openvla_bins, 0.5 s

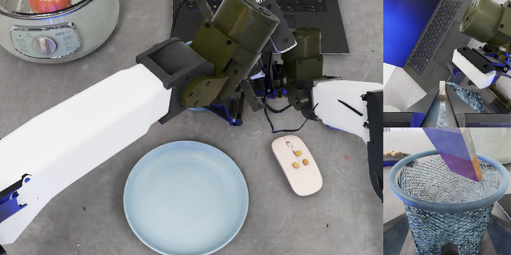R 18 -82 847, -95 -3 31, 19 -84 51, 80. L 65 -120 684, 24 -34 91, 48 86 19, 4. Camera 727, 3 -51 -86

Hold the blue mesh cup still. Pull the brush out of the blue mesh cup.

128 128 128 128 128 128 204 131 123 114 128 128 128 0
